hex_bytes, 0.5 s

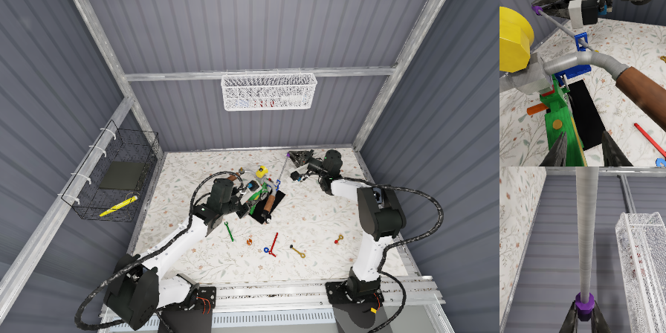R 174 679 630, -81 0 59, -1 -100 -1, 13. L 8 700 418, 69 50 52, 53 14 -84, 34. Camera 898, -1 77 64, 100 1 0

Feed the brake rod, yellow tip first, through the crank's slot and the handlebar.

8367F97E8802801808FFF800800800800800800A14
